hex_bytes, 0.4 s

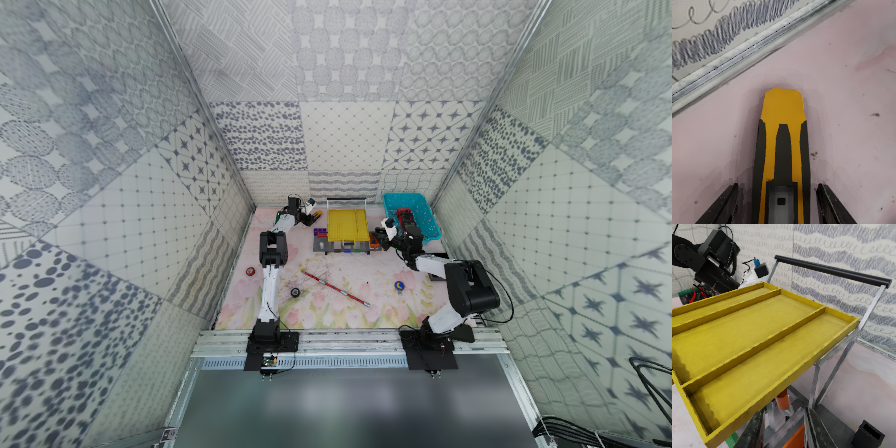R 190 719 535, -71 23 67, 68 0 73, 25. L -147 862 754, 46 69 56, 77 0 -63, 52. Camera 887, 0 77 63, 100 0 0

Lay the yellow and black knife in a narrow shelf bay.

800800800800800800B937FF7F68007F87F57E8BA8
